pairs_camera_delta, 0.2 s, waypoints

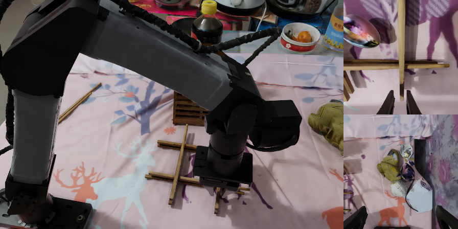R 447 -116 495, 8 36 93, 98 12 -13, 93. L 89 148 585, 0 73 69, 98 13 -14, 19. Camera 554, 0 -72 -69

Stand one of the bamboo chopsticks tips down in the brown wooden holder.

R: position x=+0 y=+0 z=+0 grip=+1 | L: position x=-47 y=-31 z=+3 rotation rx=+3.3 ry=+2.3 rz=+0.5 grip=+4
